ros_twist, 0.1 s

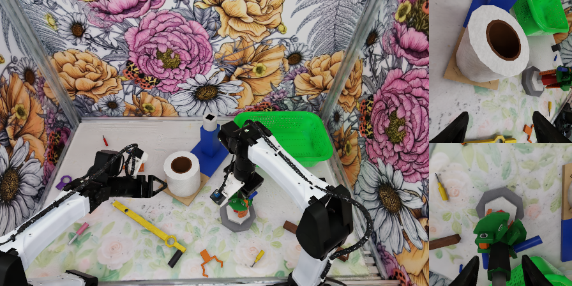R 260 -140 174, -2 2 -100, 75 66 0, 49. L 296 127 151, 40 -66 -64, -33 -75 57, 73. Camera -145 -50 876, 65 -1 -76, -2 -100 0

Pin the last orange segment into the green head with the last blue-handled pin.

right_twist: {linear: {x: 0.000, y: 0.000, z: 0.000}, angular: {x: 0.00, y: 0.00, z: 0.00}}
right_gripper: {position: 0.050}
left_twist: {linear: {x: 0.050, y: 0.050, z: 0.012}, angular: {x: -0.01, y: 0.51, z: 0.50}}
left_gripper: {position: 0.074}
